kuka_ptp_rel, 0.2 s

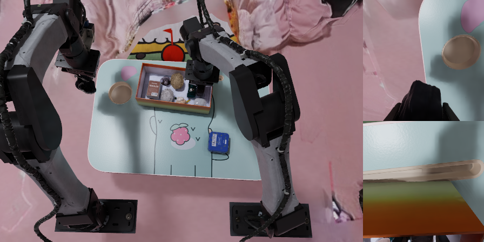R joints 24 138 101 -53 2 31, 411 -51 50, 2 -4 -100, -12 -99 3, 31. L joints 6 118 91 -61 -8 12, 391 292 147, 1 13 -99, -11 -99 -13, 44. Camera 57 3 819, 28 1 -96, 2 -100 0

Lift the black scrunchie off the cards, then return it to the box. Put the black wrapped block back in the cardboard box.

R: PTP_REL {A1 -0.10, A2 0.25, A3 0.81, A4 -0.79, A5 -0.15, A6 -0.10}
R: GRIP(31.5)
L: GRIP(38.2)
